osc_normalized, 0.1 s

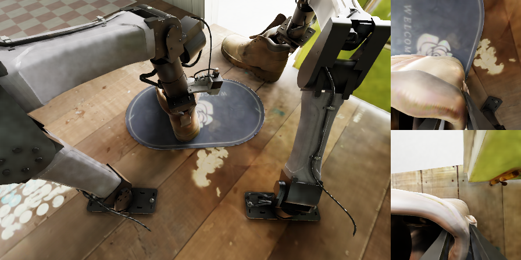R 539 -319 145, 37 -19 -91, -69 -71 -13, 31. L 228 49 148, 6 -15 -99, -95 -32 -1, 29. Camera -81 -4 546, 52 5 -85, 4 -100 -3

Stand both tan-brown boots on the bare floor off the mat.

[-0.030, -0.026, 0.052, 0.000, 0.000, 0.000, 1.00, 0.001, 0.000, 0.063, 0.004, -0.002, 0.000, 1.00]
